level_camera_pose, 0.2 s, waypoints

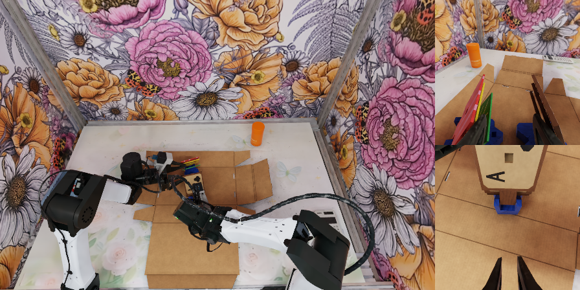R -54 807 361, -16 80 58, 96 -1 27, 17. L -126 777 511, 96 11 24, 24 -3 -97, 50. Camera 897, 0 77 63, 100 0 0
R486702340484580558596499527017 L469694378596511524524497403050

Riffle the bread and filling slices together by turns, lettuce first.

R486702340484580558596499527016 L469691378597511524524496403050
